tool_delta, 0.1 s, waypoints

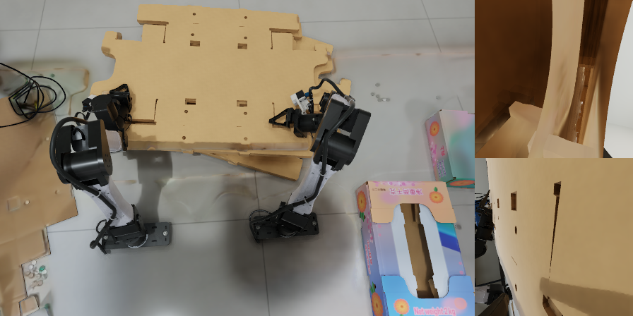R 167 934 481, -85 50 17, 51 86 4, 77. L -340 922 588, 0 35 94, 5 -93 35, 45. Camera 1007, 3 93 36, 100 -4 0

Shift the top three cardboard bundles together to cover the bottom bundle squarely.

R500500500499501500501 L505563488482499498490
